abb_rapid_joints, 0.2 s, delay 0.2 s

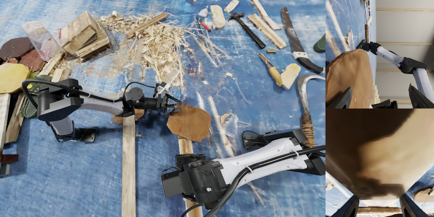R joints 109 127 123 -89 14 -76, -94 -85 141, 23 3 -97, -9 100 1, 58. L joints -70 118 56 61 24 -91, 122 -43 165, -6 -100 -1, 2 -1 100, 82. Camera -82 -3 712, 33 5 -94, 4 -100 -3
T_ROB_R: MoveAbsJ [108.7,126.8,123.0,-89.5,13.9,-76.0], vmax, fine, tool0;
T_ROB_R: g_MoveTo 57.7;
T_ROB_L: MoveAbsJ [-69.9,118.4,56.1,61.3,24.2,-90.8], vmax, fine, tool0;
T_ROB_L: g_MoveTo 82.1;

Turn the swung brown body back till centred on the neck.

T_ROB_R: MoveAbsJ [110.6,128.9,125.4,-93.4,19.4,-70.3], vmax, fine, tool0;
T_ROB_R: g_MoveTo 16.8;
T_ROB_L: MoveAbsJ [-67.0,115.8,47.3,67.5,28.1,-90.4], vmax, fine, tool0;
T_ROB_L: g_MoveTo 81.7;
